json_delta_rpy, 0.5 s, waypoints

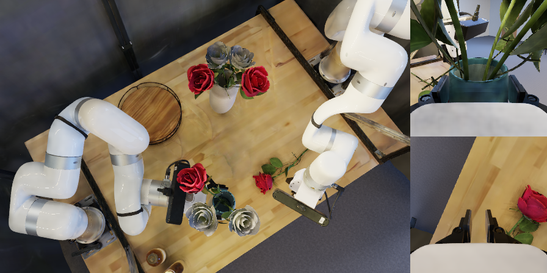R -309 -110 87, -9 12 -99, 90 44 -3, 21. L -204 123 183, -65 -76 -3, -76 65 0, 78. Camera -252 230 1258, 23 -15 -96, -55 -84 0

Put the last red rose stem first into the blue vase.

{"right": {"position": {"x": 67.6, "y": -86.4, "z": -18.9}, "rotation": {"roll": -10.1, "pitch": -27.9, "yaw": -11.5}, "grip": 0.25}, "left": {"position": {"x": -0.1, "y": 0.1, "z": 0.0}, "grip": 0.75}}
